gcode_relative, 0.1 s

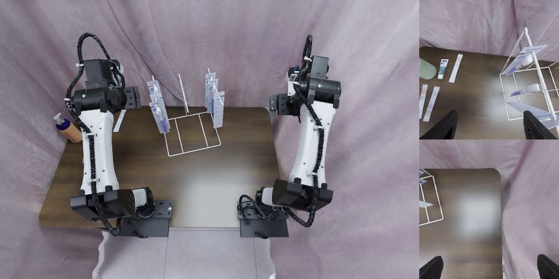R 271 -274 327, 48 -2 -88, 0 -100 2, 94. L 307 268 333, 67 3 -74, 9 -100 5, 71. Camera -183 -11 907, 50 -1 -87, 0 -100 1

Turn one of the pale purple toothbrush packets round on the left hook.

T2 G91 G1 X-0.1 Y-6.3 Z0.2 A0.2 B0.5 C1.4 S69.8
